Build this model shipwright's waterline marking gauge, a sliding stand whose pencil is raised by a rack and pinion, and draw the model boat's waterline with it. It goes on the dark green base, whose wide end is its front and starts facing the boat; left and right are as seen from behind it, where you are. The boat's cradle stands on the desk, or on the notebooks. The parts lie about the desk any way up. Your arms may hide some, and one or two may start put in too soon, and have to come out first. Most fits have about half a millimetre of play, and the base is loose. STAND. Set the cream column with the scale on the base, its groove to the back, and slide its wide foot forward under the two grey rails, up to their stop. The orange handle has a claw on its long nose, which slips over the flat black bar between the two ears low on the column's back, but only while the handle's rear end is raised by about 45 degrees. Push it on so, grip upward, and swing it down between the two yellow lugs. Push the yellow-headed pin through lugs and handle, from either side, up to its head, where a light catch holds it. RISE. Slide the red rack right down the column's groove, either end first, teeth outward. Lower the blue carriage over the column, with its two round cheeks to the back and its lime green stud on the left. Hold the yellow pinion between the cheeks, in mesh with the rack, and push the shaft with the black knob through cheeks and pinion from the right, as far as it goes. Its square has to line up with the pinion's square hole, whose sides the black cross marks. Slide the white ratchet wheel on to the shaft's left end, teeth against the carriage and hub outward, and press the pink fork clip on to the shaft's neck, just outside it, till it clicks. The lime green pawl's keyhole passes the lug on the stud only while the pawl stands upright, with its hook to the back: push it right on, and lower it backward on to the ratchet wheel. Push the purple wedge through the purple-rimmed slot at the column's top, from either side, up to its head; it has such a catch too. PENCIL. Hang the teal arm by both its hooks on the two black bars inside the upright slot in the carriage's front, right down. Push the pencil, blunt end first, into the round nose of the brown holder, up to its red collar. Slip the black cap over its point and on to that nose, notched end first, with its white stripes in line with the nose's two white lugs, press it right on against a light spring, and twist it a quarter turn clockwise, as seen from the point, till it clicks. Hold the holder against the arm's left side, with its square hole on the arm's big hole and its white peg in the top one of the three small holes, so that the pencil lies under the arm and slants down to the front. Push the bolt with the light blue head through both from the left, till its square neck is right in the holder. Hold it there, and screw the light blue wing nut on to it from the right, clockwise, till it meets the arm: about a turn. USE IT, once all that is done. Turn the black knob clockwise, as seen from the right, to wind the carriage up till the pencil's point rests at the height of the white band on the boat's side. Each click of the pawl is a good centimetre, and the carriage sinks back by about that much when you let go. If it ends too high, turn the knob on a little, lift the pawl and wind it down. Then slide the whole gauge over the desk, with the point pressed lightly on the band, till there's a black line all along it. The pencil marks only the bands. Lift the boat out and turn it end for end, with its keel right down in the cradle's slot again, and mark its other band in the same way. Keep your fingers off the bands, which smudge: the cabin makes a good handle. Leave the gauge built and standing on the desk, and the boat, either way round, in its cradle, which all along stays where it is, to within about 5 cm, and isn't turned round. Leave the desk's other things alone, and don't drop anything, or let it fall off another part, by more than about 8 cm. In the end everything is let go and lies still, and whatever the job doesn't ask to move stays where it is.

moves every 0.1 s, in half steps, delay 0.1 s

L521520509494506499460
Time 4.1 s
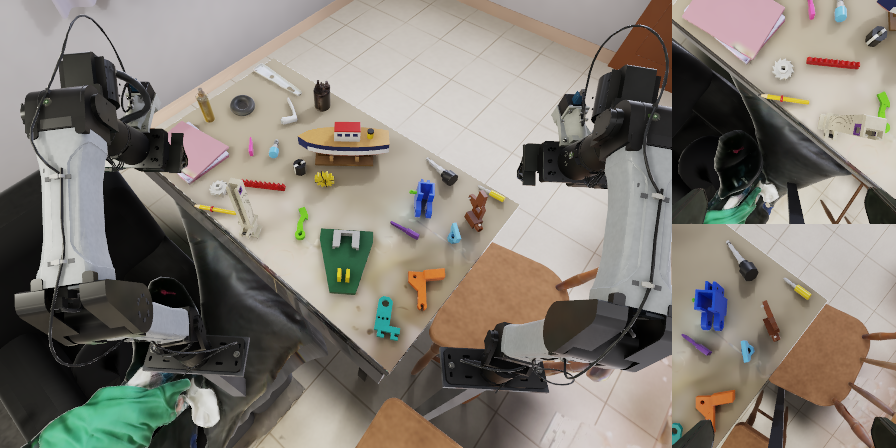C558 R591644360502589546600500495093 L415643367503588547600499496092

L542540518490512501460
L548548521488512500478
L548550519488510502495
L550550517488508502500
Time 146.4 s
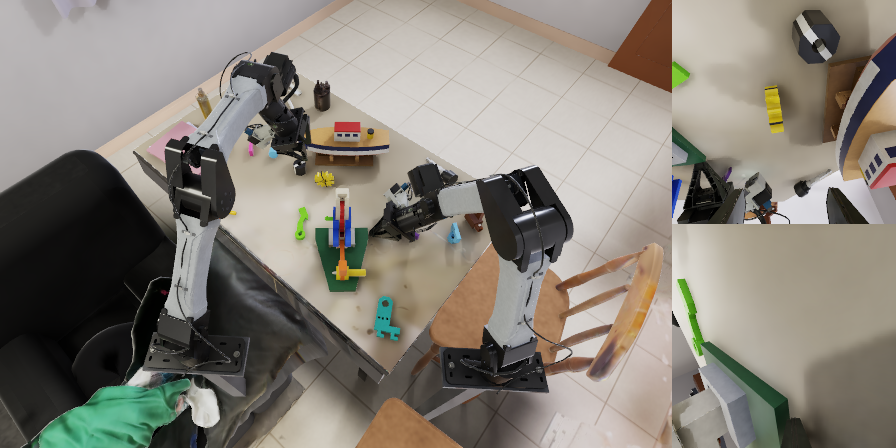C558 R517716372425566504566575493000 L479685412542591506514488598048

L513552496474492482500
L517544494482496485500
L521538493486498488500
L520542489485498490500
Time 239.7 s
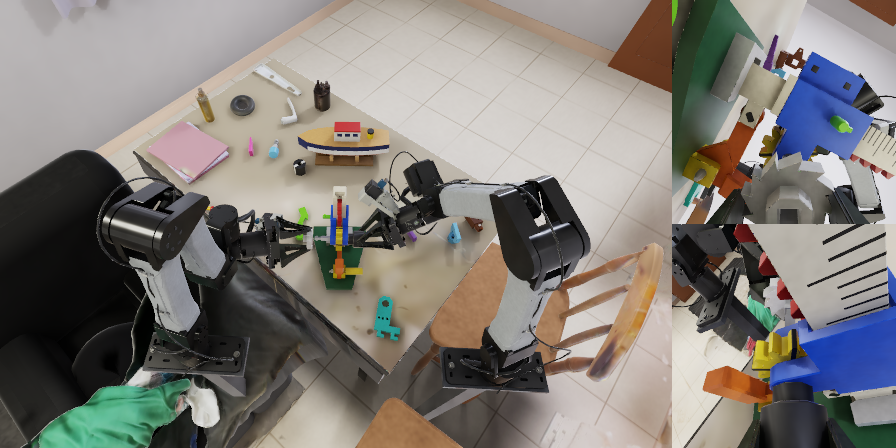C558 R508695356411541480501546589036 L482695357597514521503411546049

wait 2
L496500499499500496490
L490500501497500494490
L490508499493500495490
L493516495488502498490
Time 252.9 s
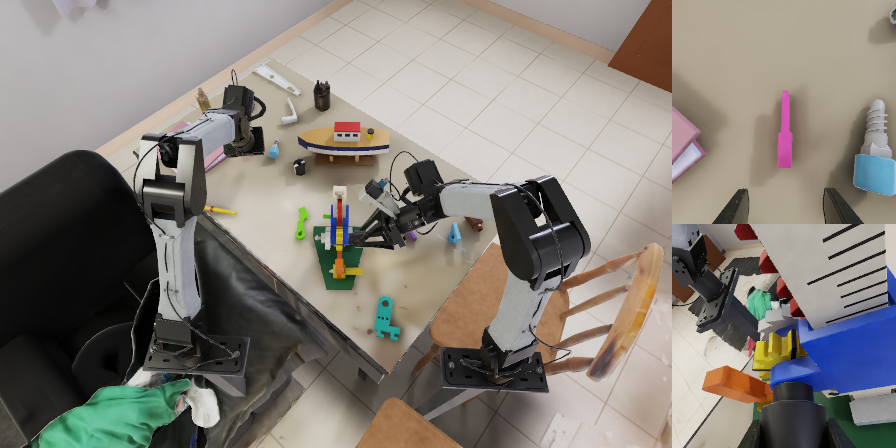C558 R508695356411541480501546589036 L435709434493586550599501511044

L498520512
L500516514
L501512508
L501512508
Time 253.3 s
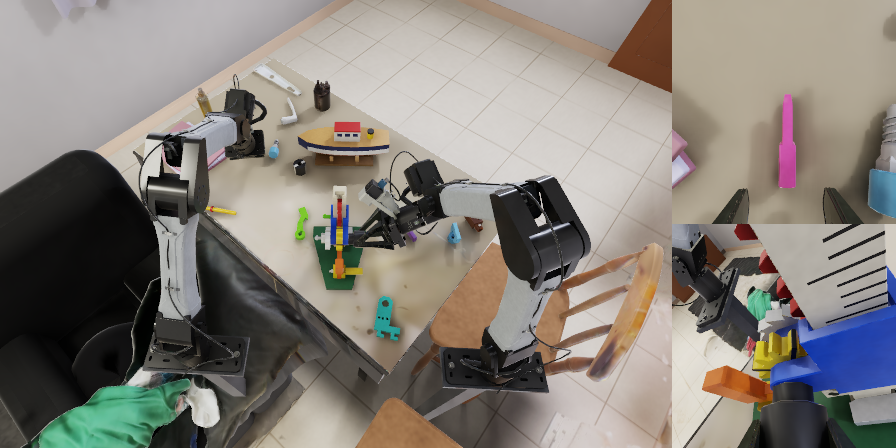C558 R508695356411541480501546589036 L435712436493586550599502511044

L501512510
L501514510
L499516508
L499514506
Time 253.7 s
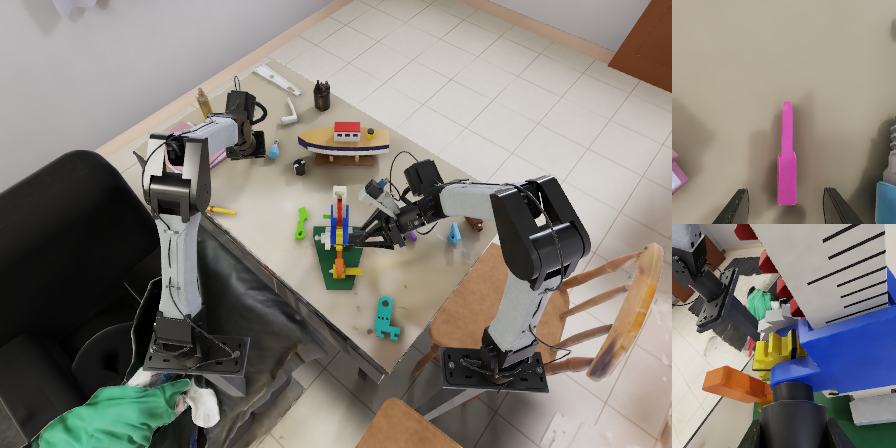C558 R508695356411541480501546589036 L435714437493586550599502511044

L501506504
hold
hold
hold
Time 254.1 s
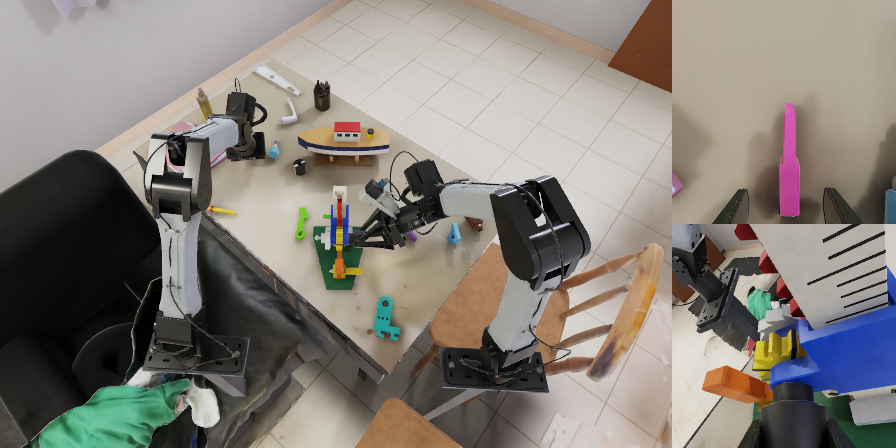C558 R508695356411541480501546589036 L435715438493586550599502511044

hold
L502500502500502498460
L502500500500502498460
L502502500500502498480
L503504496498502498492
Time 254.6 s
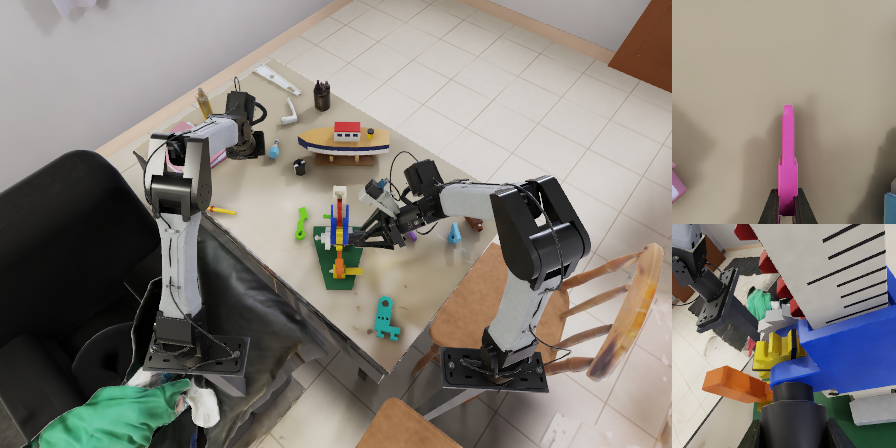C558 R508695356411541480501546589036 L434714438493586551599502511009

L503504496498502498492
L503504496498500498492
L501504496
L498504498
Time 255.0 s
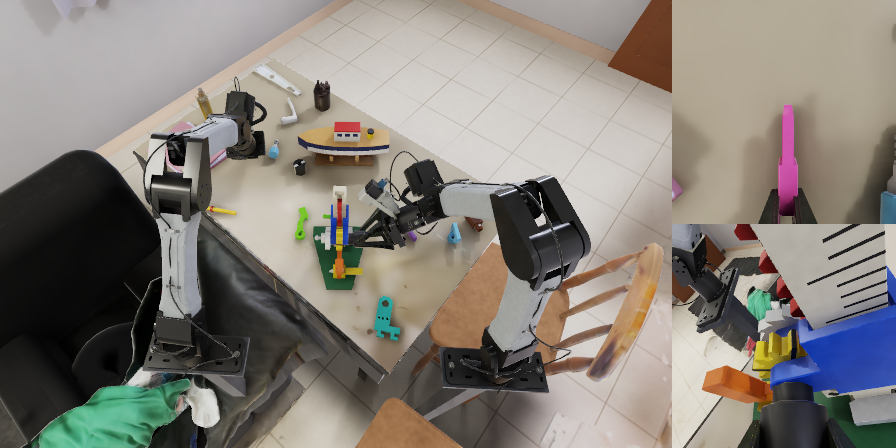C558 R508695356411541480501546589036 L435714438494586551599501510009

L498504498
L498504498
L500504498
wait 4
L507470495
L511438493
L527406483505494505492
L539378477513490510491
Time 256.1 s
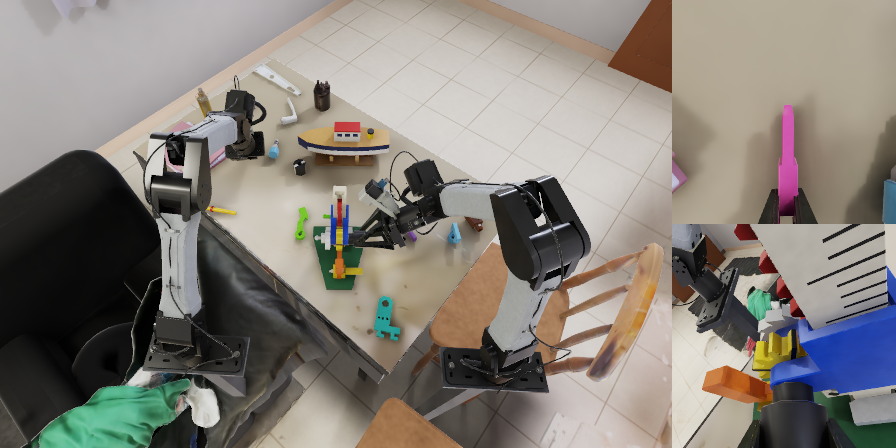C558 R508695356411541480501546589036 L435714435493589545599502511009

L557348466522484515491
L545362480527486512491
L538364471528480514491
L528376445526476518491
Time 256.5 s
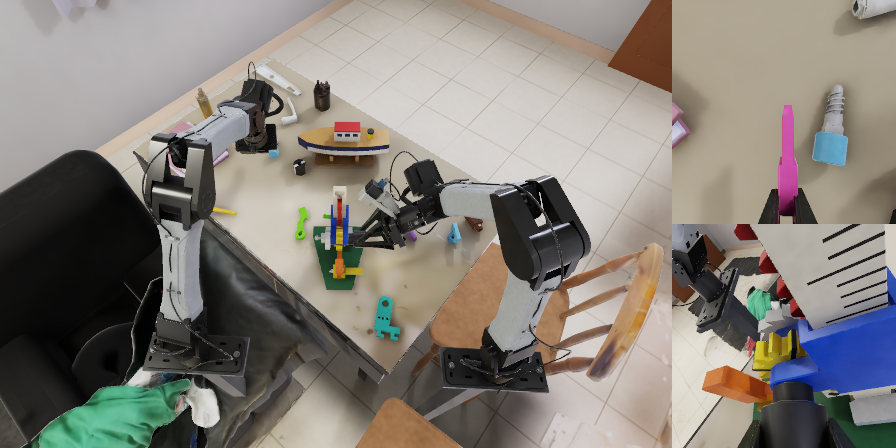C558 R508695356411541480501546589036 L445698431487585551599507514009

L527372425527472522491
L532358414533472521491
L526352413538472519491
L511356409542470518491
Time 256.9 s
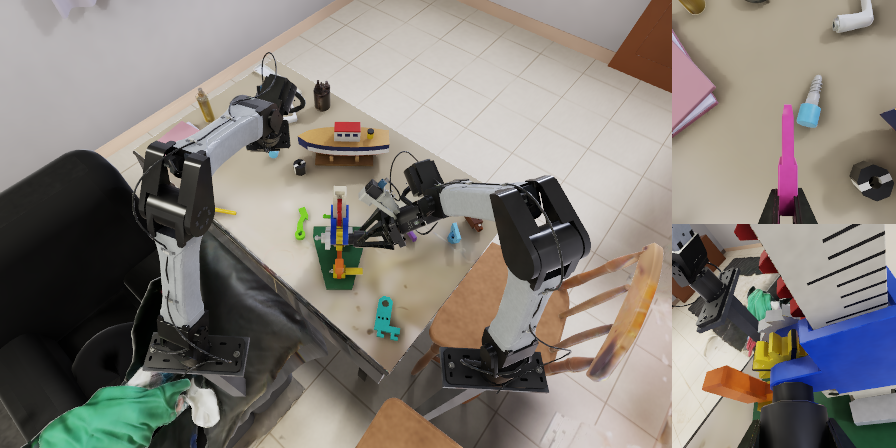C558 R508695356411541480501546589036 L453682418474578557596516522009

L503362406544470518491
L495366402546472516491
L489366402551472513491
L482368399553474509491
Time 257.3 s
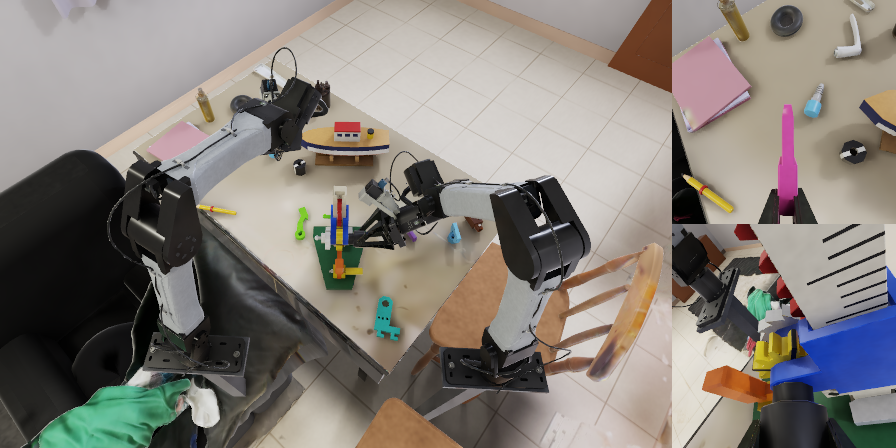C558 R508695356411541480501546589036 L457664404463565567593519533009

L478370398555476508491
L485396403548484503491
L494420410542490500491
L512470425525498495491
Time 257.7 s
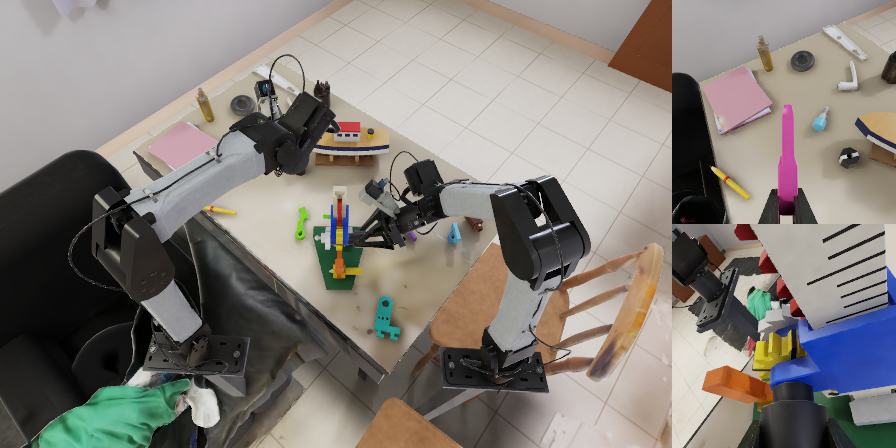C558 R508695356411541480501546589036 L459649389459549577591512540009

L527506439511504491491
L533524452504506488491
L535534452498510488491
L539542451494512485491
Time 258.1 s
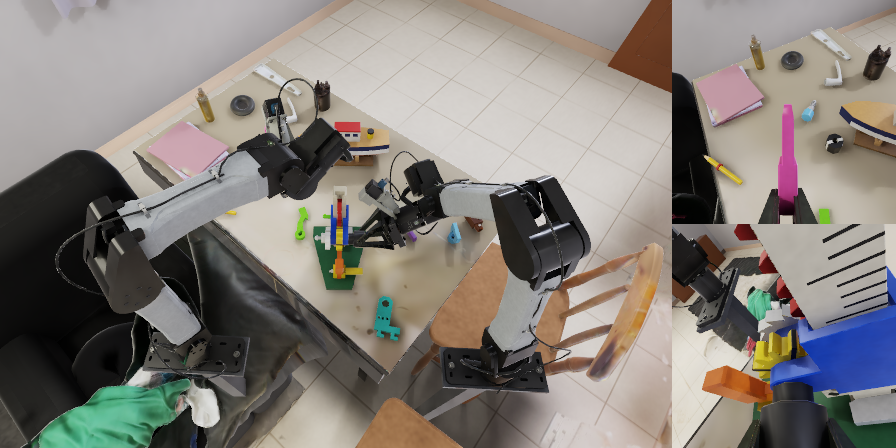C558 R508695356411541480501546589036 L466653381465549580593509535009

L542548447490516484491
L530530460494512485491
L528530457492512485491
L529534450492512485491
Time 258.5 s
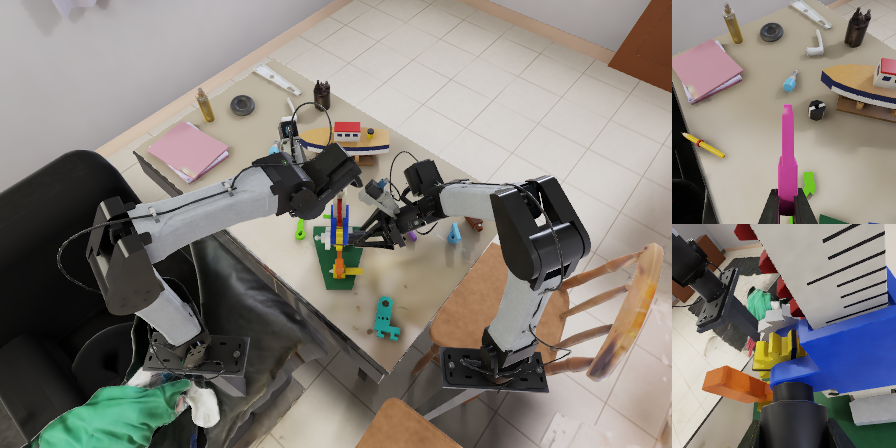C558 R508695356411541480501546589036 L472661375473556578596508527009

L537544440488514484491
L527530453492510485491
L523528453490510484491
L524534447490510486491
